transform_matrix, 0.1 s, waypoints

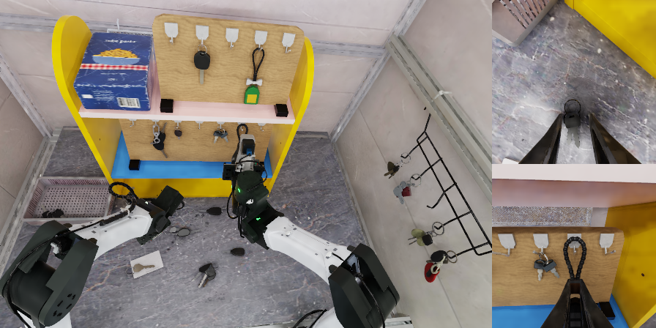R 458 -106 287, 100 -4 0, -4 -100 0, 13. L 345 171 14, 31 27 -91, 63 -77 -1, 37. Camera 1 2 861, 57 -16 -81, -9 -99 14
right matrix: -0.002 -0.040 0.999 0.458 -0.001 -0.999 -0.040 -0.106 1.000 -0.001 0.002 0.287; gripper: 0.013
left matrix: 0.707 0.634 0.314 0.345 0.574 -0.773 0.269 0.171 0.413 -0.010 -0.910 0.014; gripper: 0.037

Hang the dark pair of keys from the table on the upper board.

right matrix: -0.004 -0.035 0.999 0.463 -0.006 -0.999 -0.035 -0.105 1.000 -0.007 0.003 0.283; gripper: 0.008
left matrix: 0.710 0.637 0.299 0.343 0.574 -0.770 0.278 0.172 0.407 -0.026 -0.913 0.013; gripper: 0.027
